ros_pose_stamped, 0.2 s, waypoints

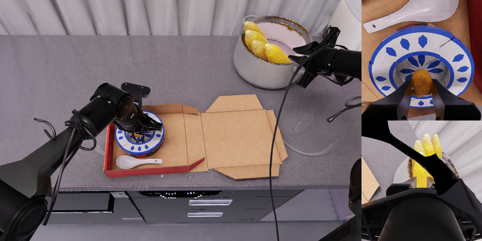R 505 -340 212, 75 39 -54, 66 -50 56, 17. L 358 110 76, 26 -7 -96, 28 96 0, 27. Camera -8 -2 711, 52 -2 -85, -3 -100 0
right_pose: {position: {x: 0.5055, y: -0.3398, z: 0.2119}, orientation: {x: 0.724, y: 0.496, z: 0.476, w: 0.059}}
right_gripper: {position: 0.0168}
left_pose: {position: {x: 0.3577, y: 0.1097, z: 0.0758}, orientation: {x: 0.138, y: 0.981, z: -0.017, w: 0.134}}
left_gripper: {position: 0.0268}

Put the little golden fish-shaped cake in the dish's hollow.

right_pose: {position: {x: 0.5048, y: -0.3396, z: 0.2121}, orientation: {x: 0.727, y: 0.492, z: 0.476, w: 0.058}}
right_gripper: {position: 0.0158}
left_pose: {position: {x: 0.3578, y: 0.1096, z: 0.0724}, orientation: {x: 0.134, y: 0.981, z: -0.021, w: 0.136}}
left_gripper: {position: 0.0000}
